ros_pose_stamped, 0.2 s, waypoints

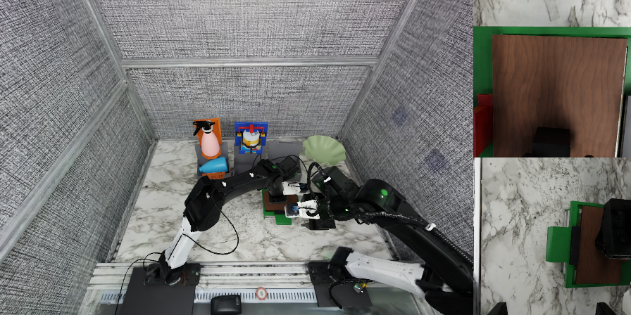R 123 -154 249, 24 38 -89, 96 3 27, 57. L 265 -119 108, 11 -30 -95, -99 2 -12, 33. Camera -156 56 856, 66 1 -75, -1 -100 -2
right_pose: {position: {x: 0.1231, y: -0.1541, z: 0.2487}, orientation: {x: -0.657, y: -0.718, z: -0.226, w: 0.041}}
right_gripper: {position: 0.0574}
left_pose: {position: {x: 0.2650, y: -0.1190, z: 0.1084}, orientation: {x: 0.686, y: -0.709, z: 0.147, w: 0.067}}
left_gripper: {position: 0.0331}

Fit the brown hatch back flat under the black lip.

right_gripper: {position: 0.0566}
left_pose: {position: {x: 0.2533, y: -0.1224, z: 0.0944}, orientation: {x: 0.687, y: -0.712, z: 0.125, w: 0.071}}
left_gripper: {position: 0.0324}
